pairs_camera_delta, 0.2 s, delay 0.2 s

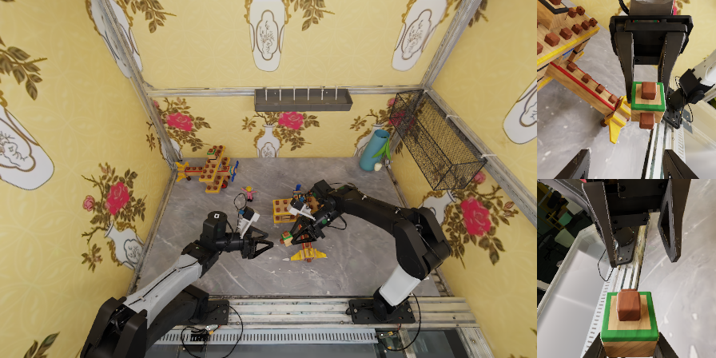R 83 197 742, -81 58 0, -20 -27 94, 30. L -5 203 740, 95 4 31, 29 28 -92, 53. Camera 882, -2 -65 -76

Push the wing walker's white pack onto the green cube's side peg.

R: position x=+1 y=+2 z=+2 rotation rx=+0.1 ry=+0.3 rz=-0.3 grip=-30 | L: position x=-29 y=-8 z=+37 rotation rx=+6.2 ry=-7.8 rz=-3.9
